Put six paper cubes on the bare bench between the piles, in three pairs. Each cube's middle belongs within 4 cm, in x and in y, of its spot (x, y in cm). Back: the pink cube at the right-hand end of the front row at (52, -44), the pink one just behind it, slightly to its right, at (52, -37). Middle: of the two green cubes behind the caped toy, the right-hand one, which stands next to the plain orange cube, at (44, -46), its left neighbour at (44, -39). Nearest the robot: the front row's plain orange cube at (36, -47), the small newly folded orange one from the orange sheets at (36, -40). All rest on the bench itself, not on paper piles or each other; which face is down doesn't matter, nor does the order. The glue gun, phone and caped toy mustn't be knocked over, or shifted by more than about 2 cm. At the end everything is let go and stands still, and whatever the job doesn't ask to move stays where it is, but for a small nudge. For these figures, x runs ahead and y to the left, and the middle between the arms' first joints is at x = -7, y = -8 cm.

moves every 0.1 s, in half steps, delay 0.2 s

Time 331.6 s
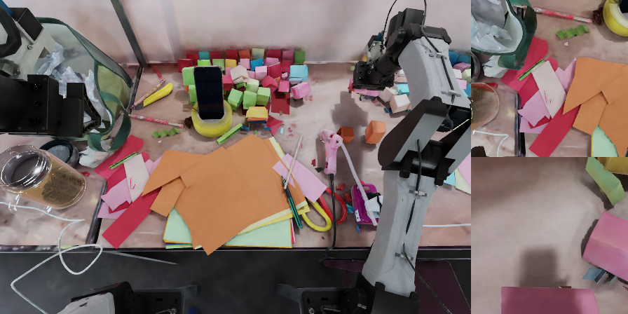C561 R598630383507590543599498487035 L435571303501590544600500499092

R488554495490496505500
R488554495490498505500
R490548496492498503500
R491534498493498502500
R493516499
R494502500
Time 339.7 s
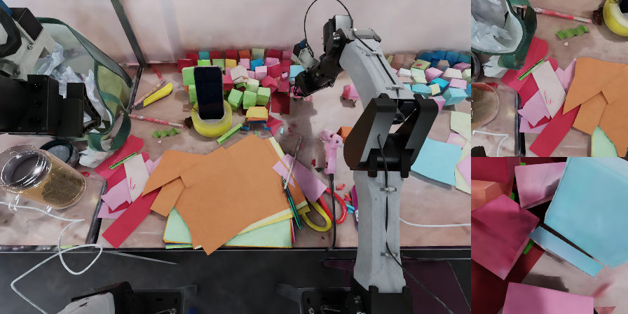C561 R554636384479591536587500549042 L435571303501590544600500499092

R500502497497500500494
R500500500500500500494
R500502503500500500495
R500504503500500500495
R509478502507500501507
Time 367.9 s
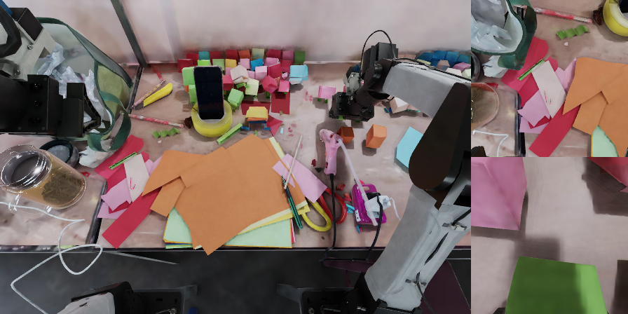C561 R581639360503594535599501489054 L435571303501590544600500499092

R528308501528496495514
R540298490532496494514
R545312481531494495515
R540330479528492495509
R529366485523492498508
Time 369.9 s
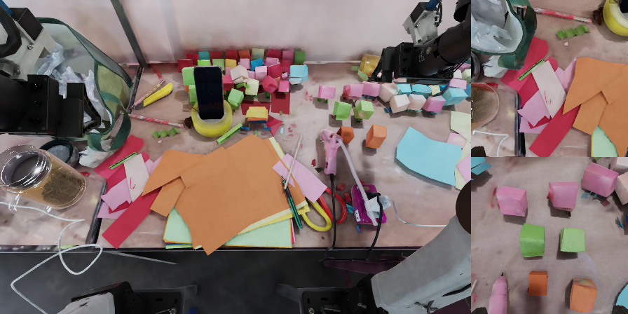C561 R590592350503588548600500494080 L435571303501590544600500499092

R500506500
R500504500
R500504500
R500504500
R500504500
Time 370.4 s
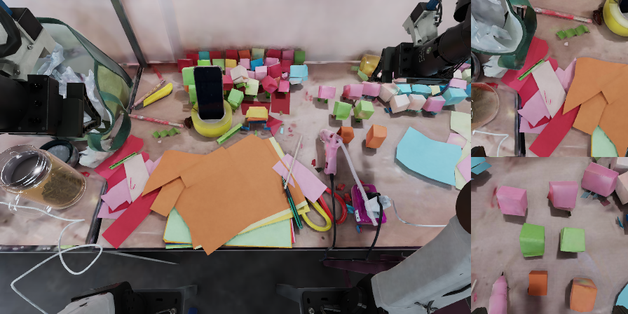C561 R590592350503588548600500494080 L435571303501590544600500499092

R500504500
R500504500
R500504500
R500504500
R500504500
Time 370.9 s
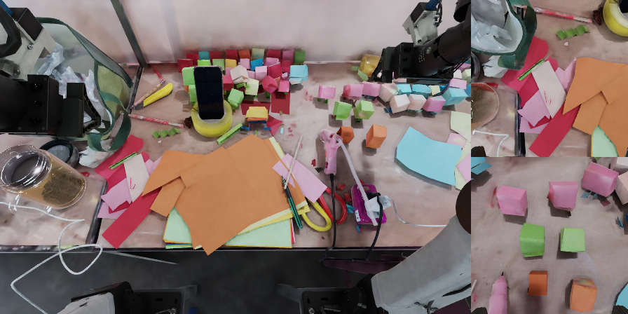C561 R590592350503588548600500494080 L435571303501590544600500499092

R500504500
R500504500
R500504500
hold
R500504500
done
